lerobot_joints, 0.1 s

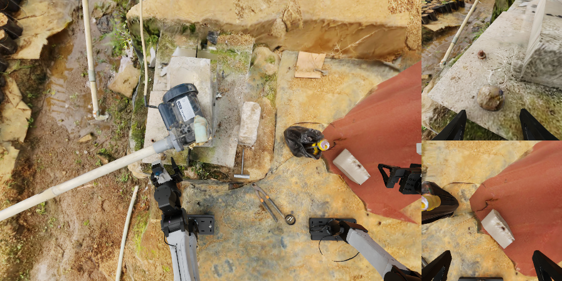R joints -12 77 99 -86 -5 -11, 271 -352 302, 45 0 -89, 1 -100 0, 95. L joints 19 49 13 6 -1 -1, 275 407 106, 82 30 -49, 34 -94 0, 64. Camera 299 206 945, 8 2 -100, 0 -100 -2
{"right_j1.pos": -11.8, "right_j2.pos": 76.8, "right_j3.pos": 98.7, "right_j4.pos": -85.7, "right_j5.pos": -5.3, "right_j6.pos": -11.4, "right_grip.pos": 100, "left_j1.pos": 19.0, "left_j2.pos": 48.6, "left_j3.pos": 13.0, "left_j4.pos": 5.9, "left_j5.pos": -1.0, "left_j6.pos": -1.2, "left_grip.pos": 67}

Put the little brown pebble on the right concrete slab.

{"right_j1.pos": -11.8, "right_j2.pos": 76.8, "right_j3.pos": 98.7, "right_j4.pos": -85.7, "right_j5.pos": -5.3, "right_j6.pos": -11.4, "right_grip.pos": 100, "left_j1.pos": 19.4, "left_j2.pos": 55.9, "left_j3.pos": 15.4, "left_j4.pos": 15.6, "left_j5.pos": -0.5, "left_j6.pos": -1.5, "left_grip.pos": 67}
